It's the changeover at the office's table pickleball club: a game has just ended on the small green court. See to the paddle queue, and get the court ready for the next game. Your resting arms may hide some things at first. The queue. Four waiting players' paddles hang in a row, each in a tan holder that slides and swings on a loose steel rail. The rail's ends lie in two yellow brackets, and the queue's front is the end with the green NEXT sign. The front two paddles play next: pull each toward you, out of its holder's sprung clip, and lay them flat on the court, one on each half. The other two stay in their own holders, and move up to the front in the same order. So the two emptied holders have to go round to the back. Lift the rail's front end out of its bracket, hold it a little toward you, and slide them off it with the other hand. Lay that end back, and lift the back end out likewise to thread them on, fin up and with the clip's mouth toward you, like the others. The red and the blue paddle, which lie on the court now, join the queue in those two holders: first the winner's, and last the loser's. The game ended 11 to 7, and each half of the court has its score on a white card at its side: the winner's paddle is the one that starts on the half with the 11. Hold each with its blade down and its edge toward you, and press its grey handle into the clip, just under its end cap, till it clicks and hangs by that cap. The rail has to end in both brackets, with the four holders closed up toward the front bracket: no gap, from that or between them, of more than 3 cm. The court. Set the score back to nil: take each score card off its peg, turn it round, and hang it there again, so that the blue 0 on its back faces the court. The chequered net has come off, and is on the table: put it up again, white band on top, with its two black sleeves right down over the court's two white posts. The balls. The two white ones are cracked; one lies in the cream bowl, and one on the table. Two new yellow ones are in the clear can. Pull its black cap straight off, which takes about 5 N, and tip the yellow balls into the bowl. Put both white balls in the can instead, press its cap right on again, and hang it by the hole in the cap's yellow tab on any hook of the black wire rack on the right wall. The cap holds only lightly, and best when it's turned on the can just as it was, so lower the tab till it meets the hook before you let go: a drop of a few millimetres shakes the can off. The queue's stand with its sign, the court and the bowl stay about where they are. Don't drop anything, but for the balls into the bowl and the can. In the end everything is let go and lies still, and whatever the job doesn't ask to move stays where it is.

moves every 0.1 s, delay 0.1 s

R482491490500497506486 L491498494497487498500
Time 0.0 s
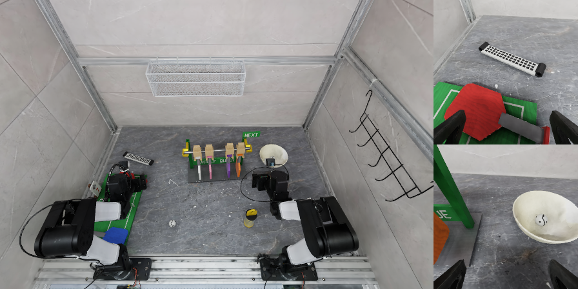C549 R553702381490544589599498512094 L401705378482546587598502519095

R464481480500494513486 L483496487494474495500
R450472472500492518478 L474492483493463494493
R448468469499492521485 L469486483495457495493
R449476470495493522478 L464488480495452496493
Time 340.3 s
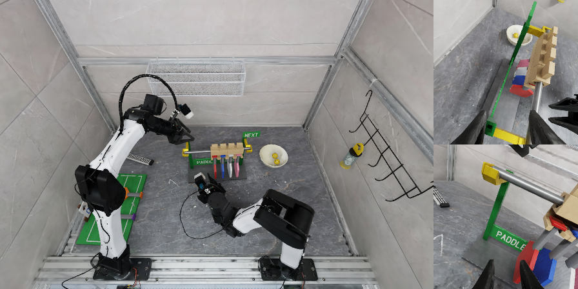C549 R485685364463512592581457539030 L472655395575561524543481412050

R457496476522466468500 L439506487471466509500
R457496476525467470500 L442512489471464510500
R456496477527466472500 L445518491471462510500
R456494478530467474505 L449526493472460510500
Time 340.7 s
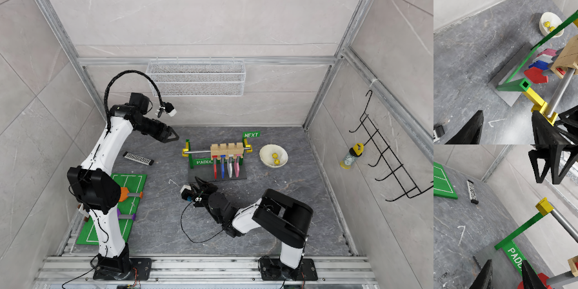C549 R473685358439512578548427549034 L453659398558575532572470438055

R457492479532467477505 L451537496471458510500
R457491478534467480506 L451545498472456510500
R458493477536467481500 L451549498473454511500
R459493476537468484505 L450549497476452511500
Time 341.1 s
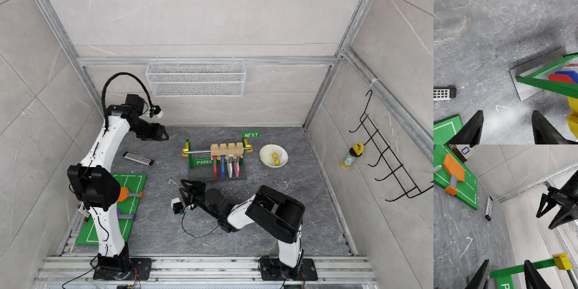C549 R461685354419509558514407534040 L439669403536587535593470478055

R460493476539468486500 L450549497479451511500
R473495480528476491500 L450549499483450511500
R486496485518485495500 L449548501486450512500
R495498490508492497500 L448546502490449513500
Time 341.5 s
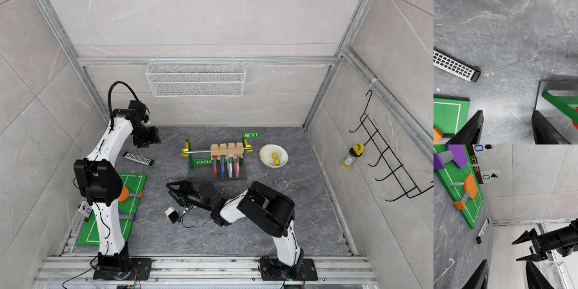C549 R450683349407505537496400505043 L425683407511595531595481525055

R498498494504496499500 L448545501492449514500
R499498497 L448544500496448514500
R499498498 L447544500498448515500
R499498499 L447543499502449516500
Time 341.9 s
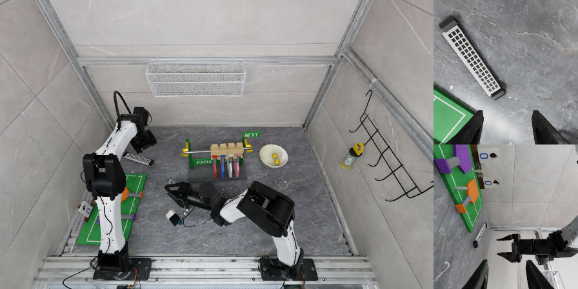C549 R449683348406505533494400499043 L411698412485595526575494566055

L446542499504449517500
L460526495503463513500
L474510491501476509500
L485495490500487505500
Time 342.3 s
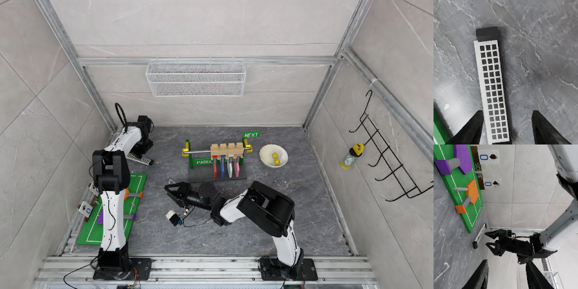C549 R449683347405505532494400499043 L398712414463591518542499591055

L491488490500493503500
L493491488498495502500
L494492486496496502500
L494493486496497502500
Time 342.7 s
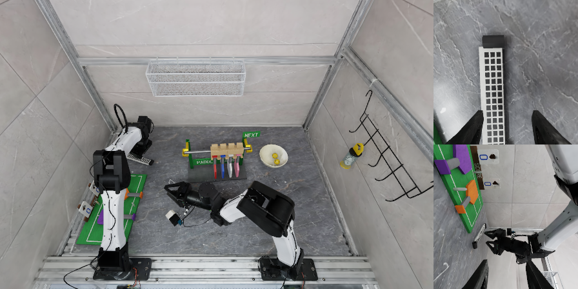C549 R449683347405505532494400499043 L396712415460590519537497593055

L496493487496499501500
L497493491
L499493493
L500493496
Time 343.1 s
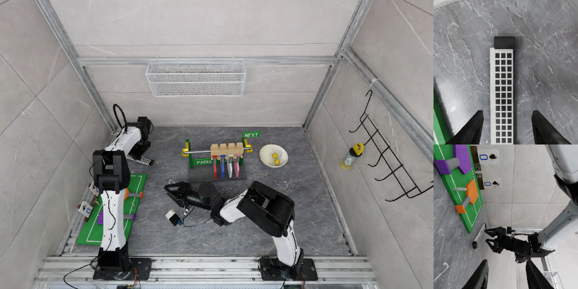C549 R449683347405505532494400498043 L395712412458590515534500594055

L501495498
hold
L501503499
L501505499
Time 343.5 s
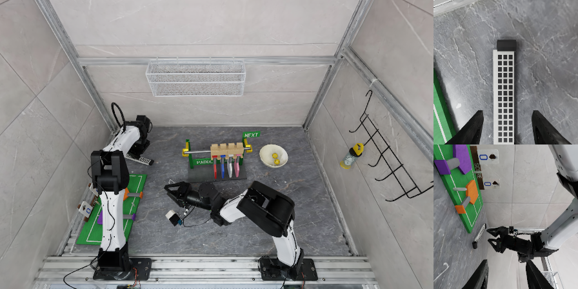C549 R449683347405505532494400499043 L394709412458589516534500594055

L501504499
L501503500
L501502501
L501501502
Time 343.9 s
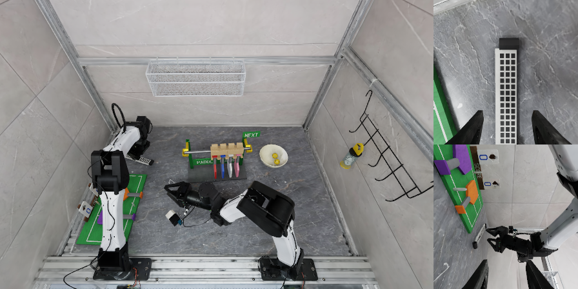C549 R449683347405505532494400499043 L394710411458590515534501594055

L501501502
L501501502
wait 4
L499503501
L497506501
L497507501
L495510499
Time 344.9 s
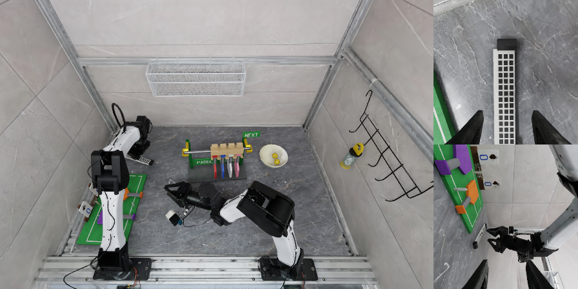C549 R449683347405505532494400499043 L394710412458589516535500594055

L494512498
L493513497
L493513498499498500500
L494514498
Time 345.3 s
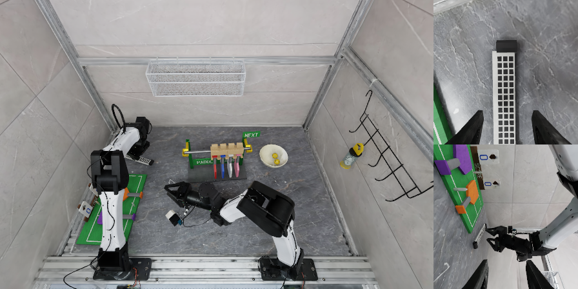C549 R449683347405505532494400499043 L393711412458589516535499594055

L495515498
L495518497
L494520496
L494520496
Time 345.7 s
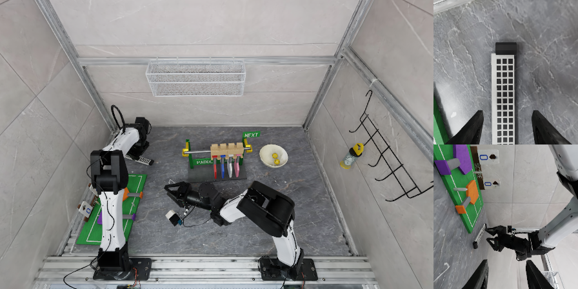C549 R449683347405505532494400499043 L393712413458589517534498594055

L494521497
L495522498
L495523497
L496522496497500500500
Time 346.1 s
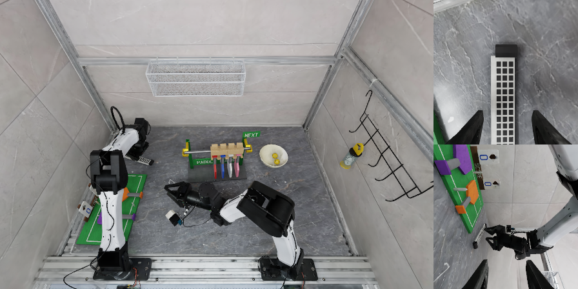C549 R449683347405505532494400499043 L392713413458589518534497594055

L496521495496500500500
L497518495496500500500
L497516496497499500500
L497516496497499500500
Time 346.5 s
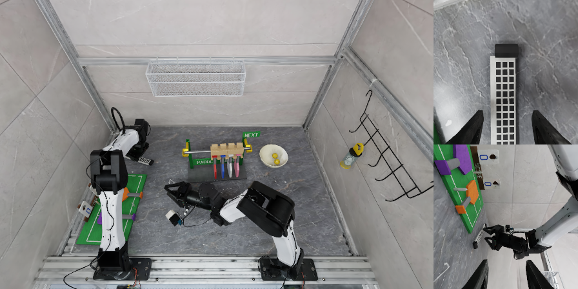C549 R449683347405505532494400499043 L391715413458589518534498594055

L497516496497499500500
L497515495497499500500
L498511496
L499505498
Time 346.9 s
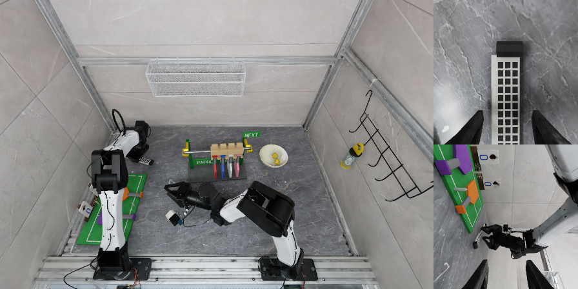C549 R449683347405505532494400499043 L391718412458589515534500594055

hold
hold
hold
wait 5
L501499500500500500460
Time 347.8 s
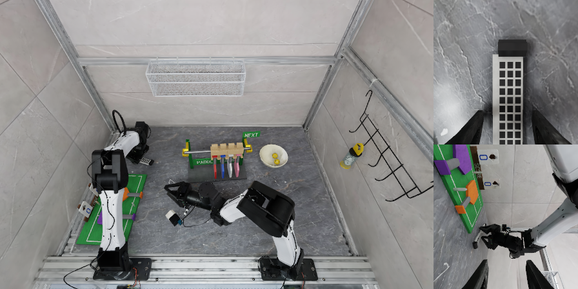C549 R449683347405505532494400499043 L391719412458589515534500594055

L501499500500500500460
L500499500500500500464
L501499500500500500470
L501499500500500500470
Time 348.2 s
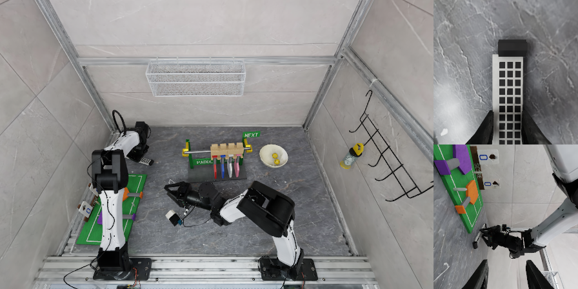C549 R449683347405505532494400499043 L391719412458589515534500594030

L501499500500500500470
L501485499
L501470499
L504459491
L508450485
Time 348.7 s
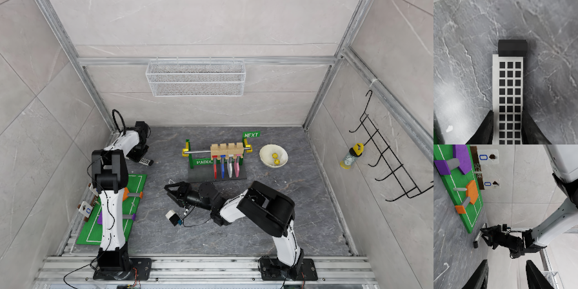C549 R449683347405505532494400499043 L391718411458590513534502594030

L516449466502499499490
L522449451502498498490
L529453442502498498490
L531458442503498498490
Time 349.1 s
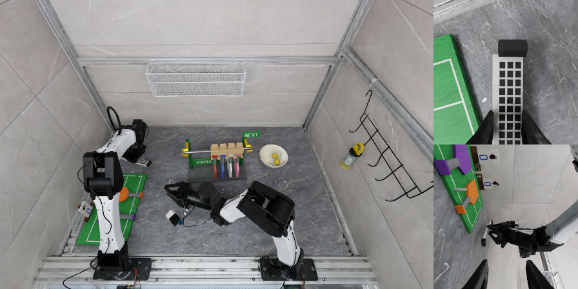C549 R449683347405505532494400499043 L394706400458590511532503595030

L530463442503498498490
L528465441502497498490
L527466441502497498490
L527467439501496498490
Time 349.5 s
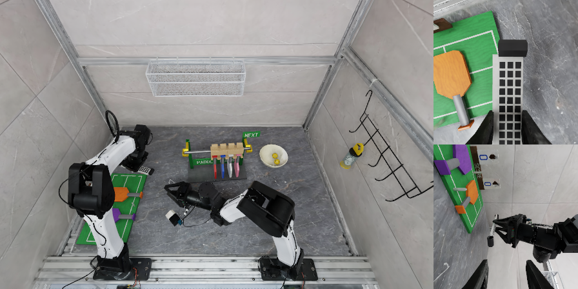C549 R449683347405505532494400499043 L402697383459590512532502595030

L527469438500496499490
L526471439499496499490
L528479450499496499490
L529487461498496499490
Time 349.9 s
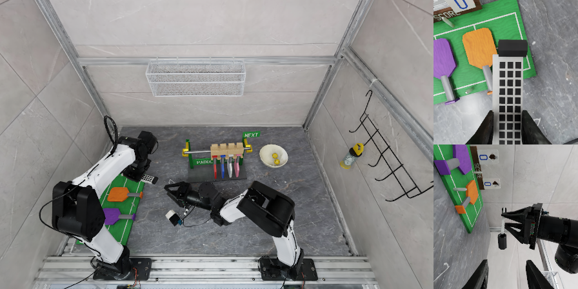C549 R449683347405505532494400499043 L413686365461591514531498595030

L519494475498497500490
L509498484498497500490
L500498489498497500490
L499498491
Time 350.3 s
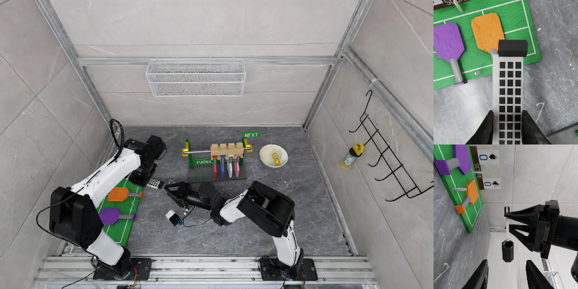C549 R449683347405505532494400499043 L420684359461591514530498595030

L499498492
L499498493
L499498494
L499498495
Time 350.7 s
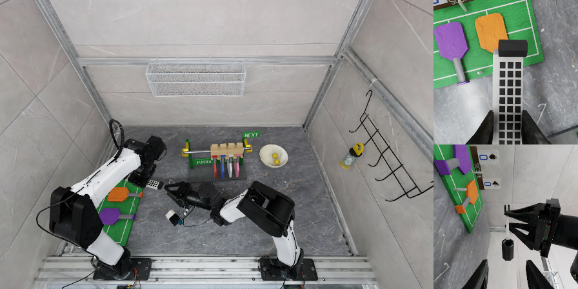C549 R449683347405505532494400499043 L419684358460591512528499596030

L500498497
L500499498
hold
hold
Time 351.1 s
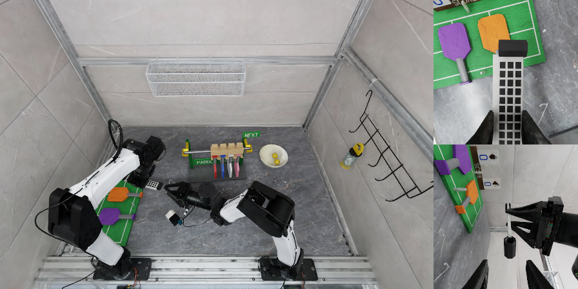C549 R449683347405505532494400499043 L419684357460591512528499596030

hold
R498500501
R495499503
R495499503
R493500504
R493504504
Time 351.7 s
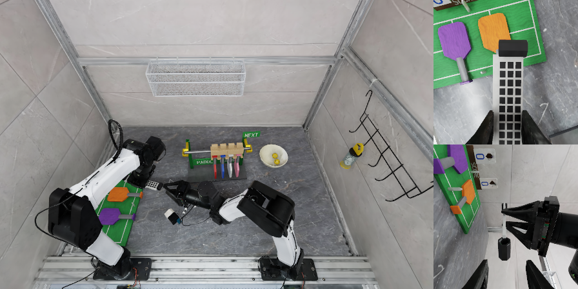C549 R448681348405503532496400498043 L419684357460591512528500596030

R494506504499500499500
R493508504
R493512504
R493514504497500498500
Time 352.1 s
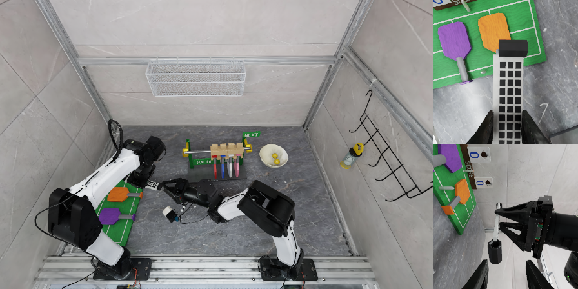C549 R446679349405501532497400497043 L419684357460591512528500596030

R492517504497501497500
R491520504497501497500
R491520503497501497500
R491519503497500497500
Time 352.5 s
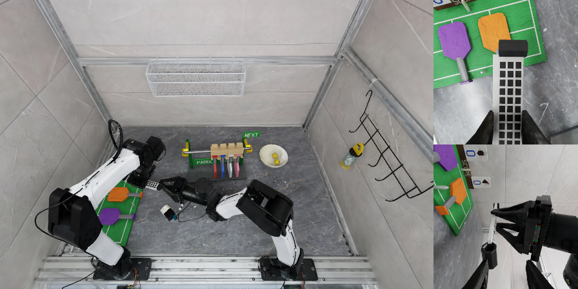C549 R444677350405500532499400496043 L419684357460591512528500596030

R490519503497500497500
R490518503497500497500
R488518502497500497500 L503501499
R500500500500500500500 L500500500500500500490
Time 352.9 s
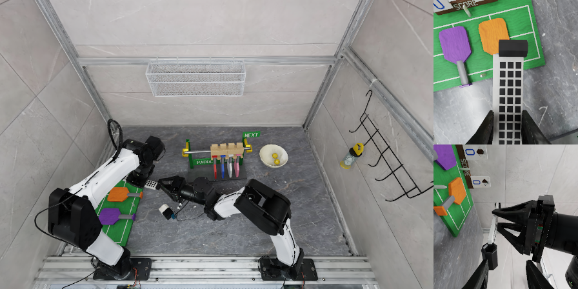C549 R443678351405500532499400496043 L417683358458590513527499596030

R500500500
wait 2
R507506497499500499500
R515510493498500498500
R521515490497500497500
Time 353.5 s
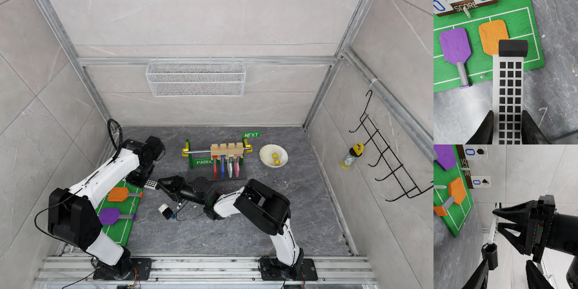C549 R443678351405501532498400497043 L418684358459590512527499596030

R523516489497500497500 L498499501
R516509494 L496498502501500503490
R510502498 L496498502501500503490
R505498500 L496498502501500503490
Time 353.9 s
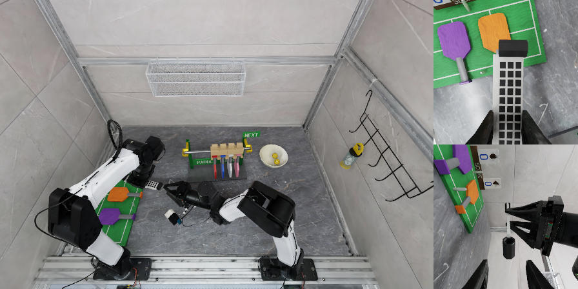C549 R448683348406506532493400500043 L419684357461591512527499596031

R504498500 L496498502501500503490
R504500500 L496498502501500503490
R504500500 L497498501
R504500500 L498499501
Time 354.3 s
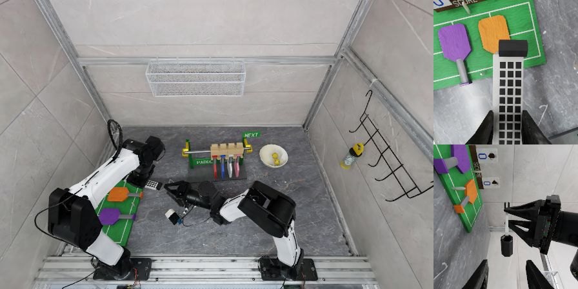C549 R449682348406505532494400499043 L418684357460591512527499596031

R502500500
hold
hold
hold
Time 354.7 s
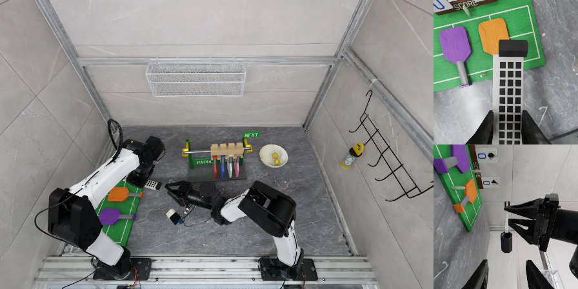C549 R450682348406505532495400500043 L418684358458590513527499596031

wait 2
R498501501
R495501502500500501500
R493501502
R490501504
R488503505501500501500
R487505505
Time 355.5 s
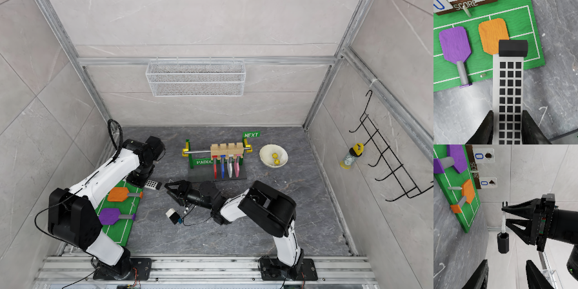C549 R449680348405503532497400499043 L418684358458590513527499596031

R486510504
R486511504
R486510504500501499500
R486510504
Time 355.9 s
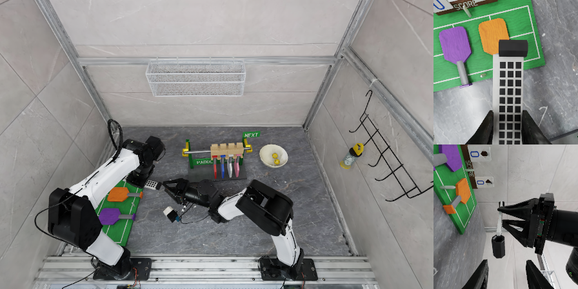C549 R447680350405501532499400498043 L418684358458590513527499596031

R486512503
R486512503
R485512503
R485513503
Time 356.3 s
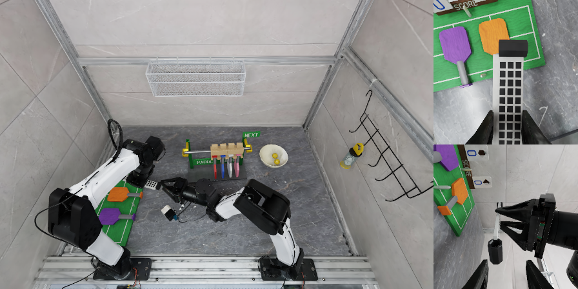C549 R445679351405499532500400497043 L418684358458590513527499596031

R485514503499501497500
R485516503498501497500
R485517503498501496500
R485516503498501496500
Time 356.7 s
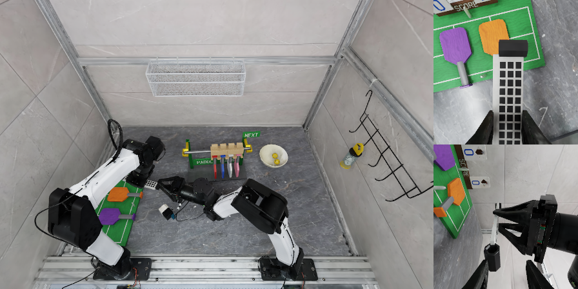C549 R442679352405498532501400496043 L417683358458590513527499596031

R487514502498501497500
R489513501498501497500 L502501500
R490513500499501497500
R491513500499501497500
